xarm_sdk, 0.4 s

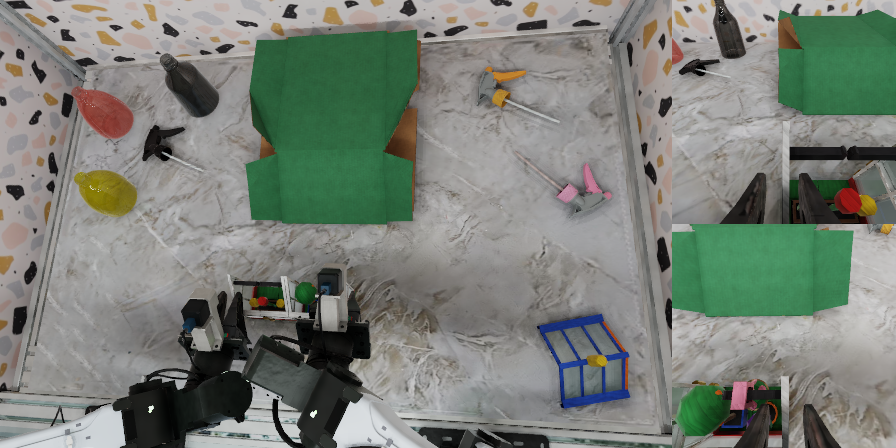R 228 -91 124, 75 -3 -66, -4 -100 0, 26. L 224 95 120, 93 -2 -38, -2 -100 -1, 23. Camera 146 -210 844, 27 18 -95, 4 -98 -17
right.set_servo_cartesian([228.2, -90.7, 123.6, 179.9, -48.9, -1.9])
right.set_gripper_position(237)
left.set_servo_cartesian([223.9, 94.9, 120.4, -179.1, -67.9, -2.2])
left.set_gripper_position(216)

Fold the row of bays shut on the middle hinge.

right.set_servo_cartesian([228.5, -90.6, 119.1, 179.6, -47.7, -1.1])
right.set_gripper_position(228)
left.set_servo_cartesian([226.1, 91.9, 113.5, -179.4, -66.8, -2.1])
left.set_gripper_position(210)
